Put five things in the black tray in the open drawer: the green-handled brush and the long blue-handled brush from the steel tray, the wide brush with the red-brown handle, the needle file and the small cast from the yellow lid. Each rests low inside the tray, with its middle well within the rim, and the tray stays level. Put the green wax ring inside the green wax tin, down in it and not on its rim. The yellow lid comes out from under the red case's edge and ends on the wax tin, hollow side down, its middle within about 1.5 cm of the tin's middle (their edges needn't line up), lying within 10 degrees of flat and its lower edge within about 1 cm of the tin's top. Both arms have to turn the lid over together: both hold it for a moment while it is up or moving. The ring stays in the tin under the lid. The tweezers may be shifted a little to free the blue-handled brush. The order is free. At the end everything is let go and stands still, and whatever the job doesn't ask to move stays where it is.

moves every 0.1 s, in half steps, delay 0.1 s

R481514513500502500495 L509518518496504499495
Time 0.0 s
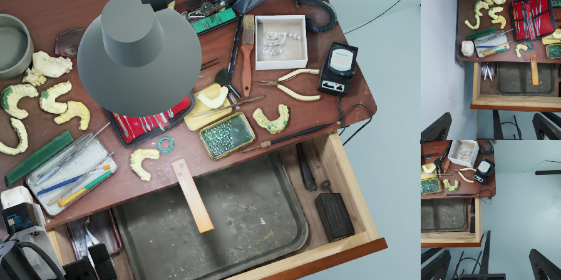C574 R587694310485589542595502530095 L456692266485588545594499534095

R464528527498506499495 L518534537494506500495
R435554547496510501488 L531564568488512498489
R415570565496516501491 L537584595487514500491
R405578577496522501486 L539594611487512500487
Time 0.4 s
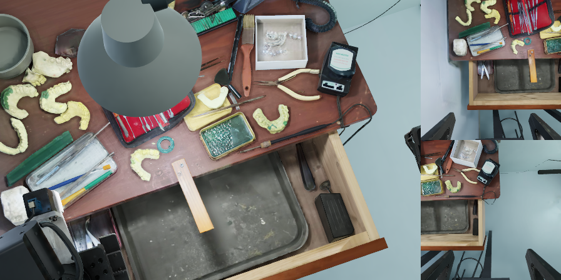C574 R576703316486591538595503530080 L463703275492592537597499524080

R404576585500526500491 L537594616489510501491
R405572588502528501486 L536588618491510501487
R405572588504528501490 L536588618491510501491
R404570587502528501486 L541588618491512503487
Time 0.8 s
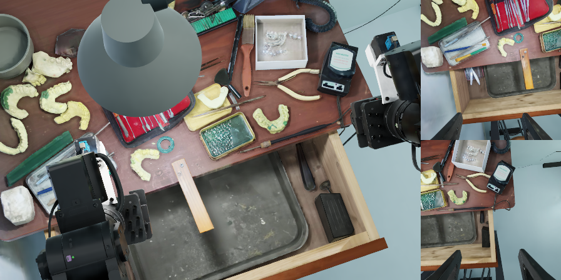C574 R562717326490593535597502522064 L470718290496596529599499516065

R400564590506528502491 L542582620493512502491
R398556592507526504486 L543576623495514503487
R400558586505526504490 L541576622493514502491
R400560584504524501486 L539582615491514501488
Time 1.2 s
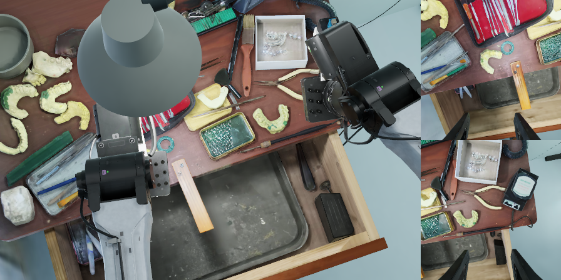C574 R545730339494594534599502513046 L477734308499598521600500507048

R399564582502524501490 L540588607489514501492
R406570573500524500486 L528582578491512501494
R415576565499522497491 L519572554494508500500
R441574547495518496494 L509558532496504501500
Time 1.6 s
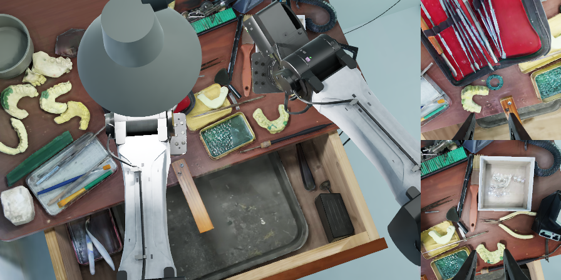C574 R526744355495593535600504503029 L482750322501599515600499501039

R463570530495514494500 L503548530
R487560515494510492500 L502530526
R495550511498508493500 L503516518
R498530506499504496500 L502506513
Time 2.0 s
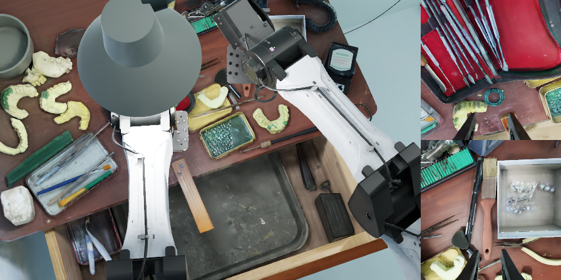C574 R523753358498594533600503498027 L482754325501599514600499501039

R500518500 L503504511
R500510500 L503504509
R503510499 L504504508
R503510497497502495500 L504504508
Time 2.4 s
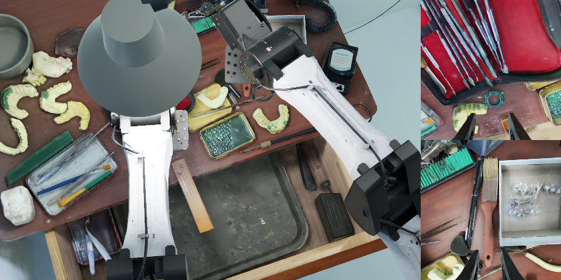C574 R522754359497594534600504498027 L482754325500599515600499501039

R504510495497502495500 L504504508
R504510495497502495500 L504504508
R504510495497502495500 L504504508
R504512495497502495500 L504504508
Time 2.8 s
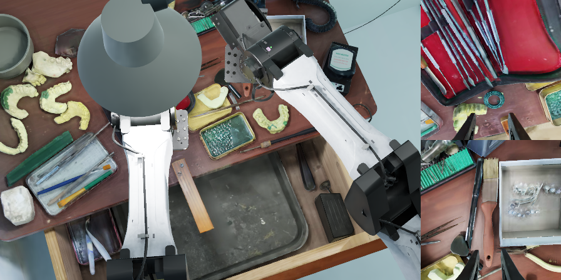C574 R522754359497594534600504498027 L482754325500599515600499501039

R504512495497502495500 L504504508
R504512495498502493500 L504504508
R504512495498502493500 L503506503
R504510495497502495500 L502506501
R504510495 L501506498
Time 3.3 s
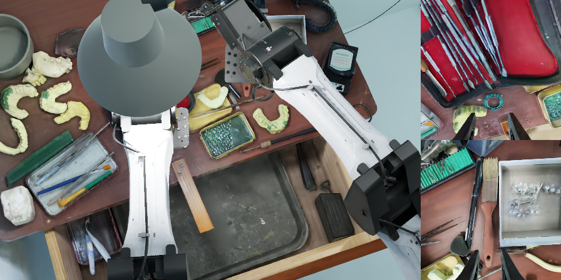C574 R522754359498594534600503498027 L482754326500599516600499501039

R504510495 L501504498
R504510495
R504510495
R504510495
R504510495
R504510495
R501508496
R501504498
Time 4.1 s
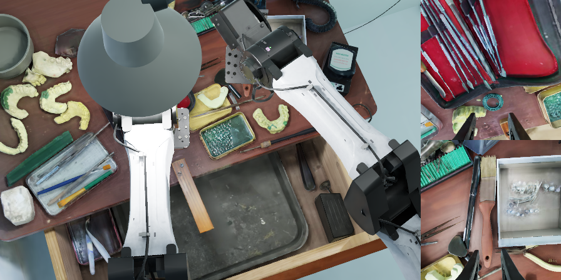C574 R523755359499594533600502497027 L483754326500599516600500500039

hold
hold
hold
hold
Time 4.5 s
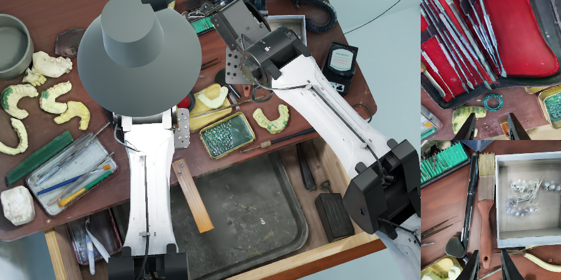C574 R523755359500595533600502497027 L483754326500599515600500500039

hold
hold
hold
hold
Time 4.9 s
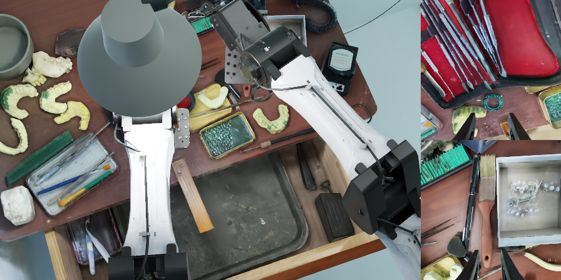C574 R523755359500594533600501497027 L483754326500599515600500500039

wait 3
R493510502499498502500 L502512494496500499500
R488520505499496504500 L505524489490502497500
R486534506 L504538487489502496500
R486540506497496503500 L505546485487502496500
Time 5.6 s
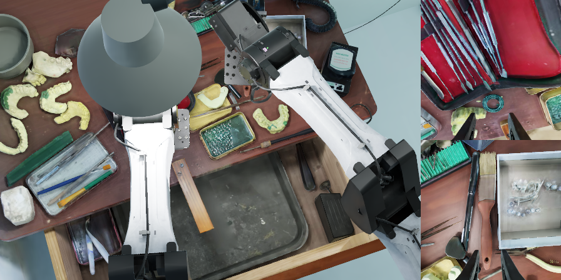C574 R522757359500595533600501497027 L483757325500599513600500500039

R486542504 L504542487489500496500
R489540503 L504534487489500496500
R489526503 L504524489492500498500
R492524500497496503500 L503518490492500498500
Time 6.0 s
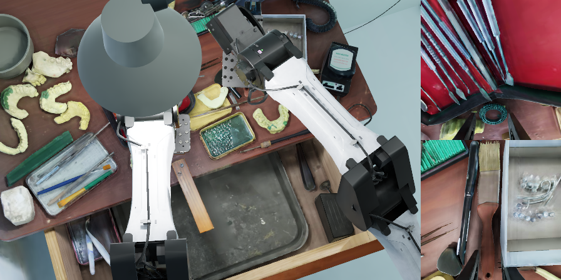C574 R522762360500595532600501497027 L483764324501600507600499500039

R493526496496496501500 L502512492
R495528494494496500500 L502514492
R496526492494496500500 L503518490492500498500
R496528492494496500500 L504522489492500498500
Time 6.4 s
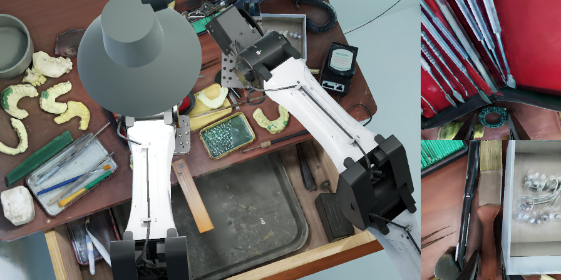C574 R521764360501595532600500497027 L483764324501600507600499500039

R497528491494496500500 L504522489492500498500
R499532489492496500500 L504524487492500498500
R499538489490496499500 L505528485490500497500
R499536489492496500500 L505528485490500497500
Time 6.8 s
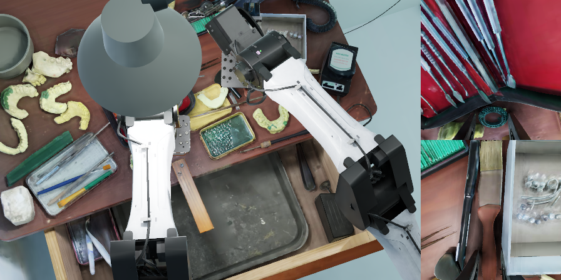C574 R521764360501595532600500497027 L483764324501600507600499500039

R500536487492496500500 L503528484490500497500
R500536487490496499500 L503528484490500497500
R500536487490496499500 L505526485490500497500
R500536487492496500500 L505526485490500497500
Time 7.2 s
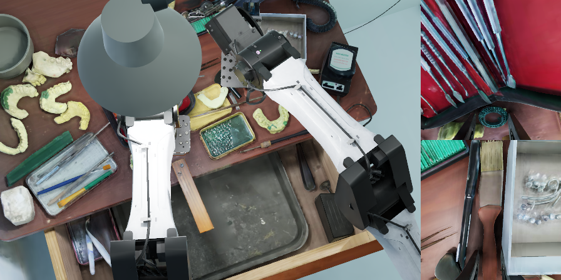C574 R521764360501595532600500497027 L483764324501600507600499499039

R500536487492496500500 L503528484490500497500
R500536487492496500500 L503528484490500497500
R500536487490496499500 L505526485490500497500
R500538487490496499495 L505526485490500497495
R500536487492496500495 L505528485490500497495
R502536486492498498494 L505526485491500495494
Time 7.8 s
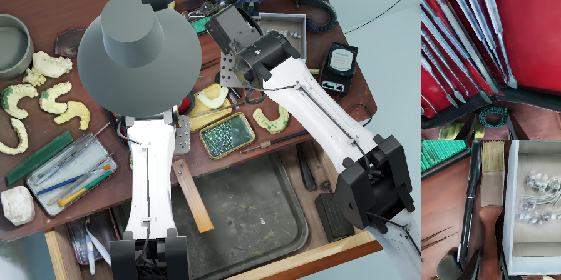C574 R521764360500595532600501497023 L482764324500600507600500499034

R504536487490498497494 L507526485491500495494
R506536487490498497494 L509526484491500495494
R509536486490498497494 L509526484491500495494
R509536486490498497495 L507526483491500495495
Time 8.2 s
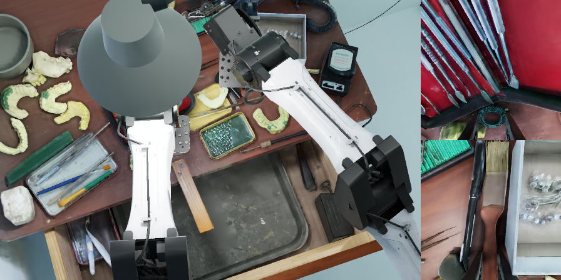C574 R520764360500595532600501498019 L482764324499600507600501499031

R509536486490498497495 L507526483491500495495
R505510489494498500507 L508506488495500494507
R502484492497498501500 L507486490497500495500
R504454493501498504500 L508460488502500494500
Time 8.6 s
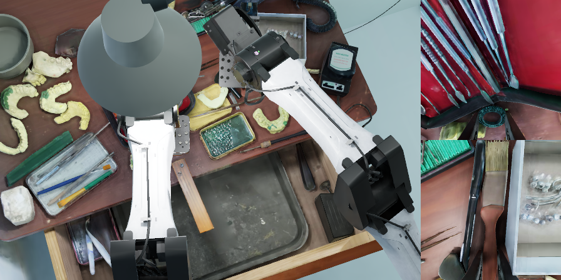C574 R520764360500595532600501498019 L482764324499600507600501499031

R504424493504498508500 L508434488506500495500
R504388493509498511500 L508412494512500495500
R502356494514498515500 L506390500520500498500
R501340496517498518500 L506394502520496496500
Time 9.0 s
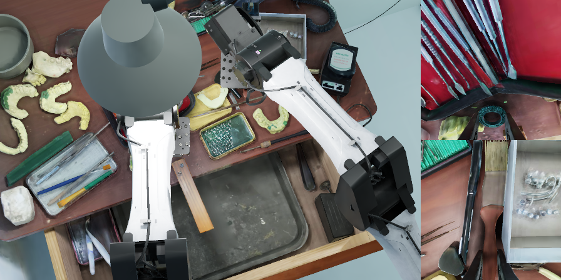C574 R521758359499594533600502498019 L482760323500600507600500499031

R504344495519498519500 L507410498516494497500
R504378493514498515500 L508438494509494497500
R521402481510492509500 L511452491506490495500
R539420468504484501500 L513452492506488495500
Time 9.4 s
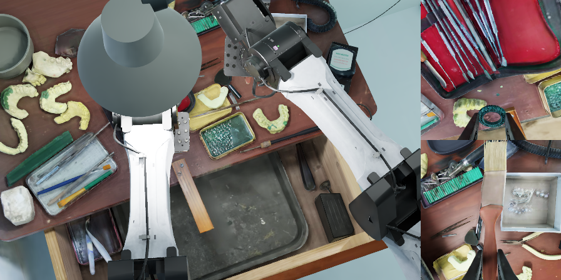C574 R522741358494592539600507499019 L483753323500599511600500501031

R563436459501478498500 L519448493508484496500
R572438464504474501500 L524444497509480497500
R571444474508476502500 L525442500509480497500
R568450477511474505500 L534444504512476495500
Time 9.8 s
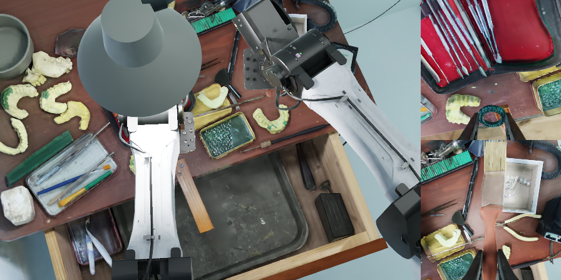C574 R534737350496594535600502508019 L487752322500600510600499508031

R560460470511472505500 L541446509512472495500
R555468465510470503500 L544448514512470495500
R549470459511470504500 L547448517513468498500
R548474454511470504500 L549454517511466497500
